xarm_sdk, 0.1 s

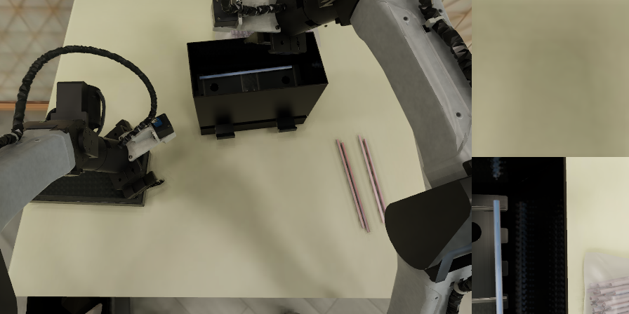R 496 -22 220, 36 52 -78, 88 10 47, 23. L 352 173 14, 23 -42 -88, -88 -47 0, 91. Camera 111 28 641, 37 -5 -93, -3 -100 4
right.set_servo_cartesian([496.3, -22.3, 219.7, 148.5, -24.6, 110.5])
right.set_gripper_position(208)
left.set_servo_cartesian([351.8, 172.7, 14.2, -179.8, -28.3, -62.0])
left.set_gripper_position(829)

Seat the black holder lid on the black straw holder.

right.set_servo_cartesian([485.1, -20.8, 227.0, 147.7, -26.7, 103.5])
right.set_gripper_position(209)
left.set_servo_cartesian([334.4, 180.4, 10.5, -179.9, -26.8, -63.5])
